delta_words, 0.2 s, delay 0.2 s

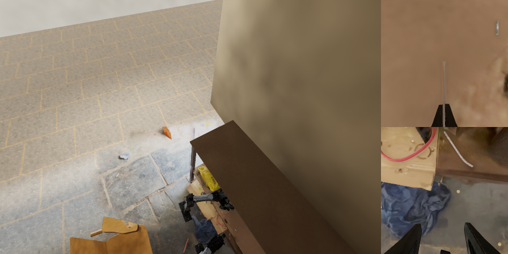R 277 2109 166, 38 87 31, 63 0 -78, 54. L 371 1904 405, 54 69 -48, -60 -7 -79, 5. Camera 2218, 0 80 60, 100 0 0

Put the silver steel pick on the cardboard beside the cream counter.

R right 0 tipaway 0 close 1 L right 5 up 38 away 7 tipaway 1 tipright 4 close 5
